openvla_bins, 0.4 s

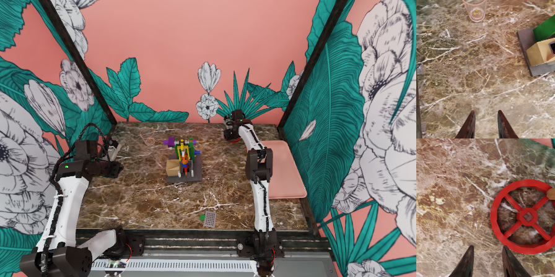R 124 -8 1104, -24 24 94, 92 -26 30, 32. L -393 126 781, 10 11 99, 98 15 -11, 28. Camera 910, 2 -63 -78

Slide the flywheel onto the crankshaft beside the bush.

126 123 136 134 128 129 89 128 129 129 127 127 127 76
